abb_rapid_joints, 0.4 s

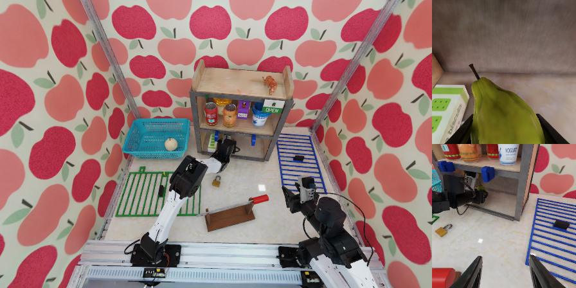R joints 21 16 26 -28 1 0, 218 -237 205, 90 27 -33, 28 -96 0, 54. L joints -34 143 95 29 -25 -10, 583 2 53, 94 -12 -30, -13 -99 1, 62. Camera -94 55 867, 62 1 -78, 2 -100 0
T_ROB_R: MoveAbsJ [20.5,16.2,25.6,-28.3,0.7,0.0], vmax, fine, tool0;
T_ROB_R: g_MoveTo 54.5;
T_ROB_L: MoveAbsJ [-34.2,143.1,95.0,28.8,-25.3,-9.8], vmax, fine, tool0;
T_ROB_L: g_MoveTo 62.1;

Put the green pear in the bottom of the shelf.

T_ROB_R: g_MoveTo 54.9;
T_ROB_L: MoveAbsJ [-33.9,144.2,95.2,28.3,-24.6,-9.7], vmax, fine, tool0;
T_ROB_L: g_MoveTo 48.3;
